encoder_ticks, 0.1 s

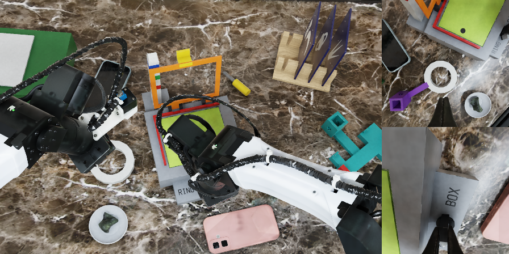R joints 51 103 67 -49 5 116, 223 -56 44, 11 2 -99, -90 -42 -11, 11. L joints -26 81 63 -53 8 23, 267 146 145, 24 -28 -93, -78 -63 -1, 0. Camera -3 7 850, 40 -3 -92, 0 -100 4
2627,3221,2809,1493,2100,3363,11,1754,2966,2768,1448,2142,2315,0

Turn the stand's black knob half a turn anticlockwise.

2627,3221,2809,1493,2101,3363,7,1754,2966,2768,1448,2142,2315,0
